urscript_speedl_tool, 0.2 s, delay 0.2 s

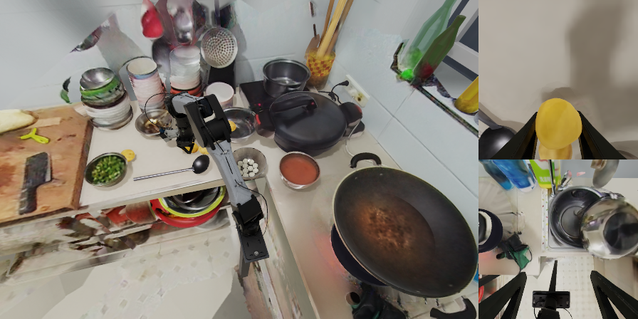R 453 475 -219, 43 89 12, 26 1 -97, 92. L -208 759 660, 1 100 -2, 8 1 100, 52. Camera 778, 1 79 62, 100 -1 0

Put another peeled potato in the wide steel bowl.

speedl(in_tool([0.000, 0.000, 0.000, 0.00, 0.00, 0.00]), a=5) # right
rq_move(0) # right
speedl(in_tool([0.007, 0.026, -0.099, -0.18, 0.16, 0.01]), a=5) # left
rq_move(177) # left
